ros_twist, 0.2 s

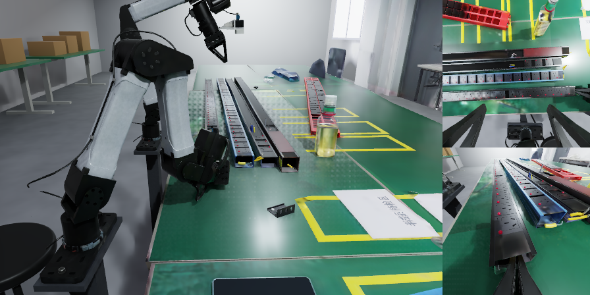R 247 31 21, 15 91 -38, 99 -17 0, 5. L 271 356 314, 46 1 -89, 0 -100 -1, 95. Camera 269 -826 407, -1 94 -34, 100 1 0

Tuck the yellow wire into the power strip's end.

right_twist: {linear: {x: -0.002, y: 0.002, z: 0.000}, angular: {x: 0.01, y: 0.01, z: 0.01}}
right_gripper: {position: 0.005}
left_twist: {linear: {x: 0.000, y: 0.000, z: 0.000}, angular: {x: 0.00, y: 0.00, z: 0.00}}
left_gripper: {position: 0.095}
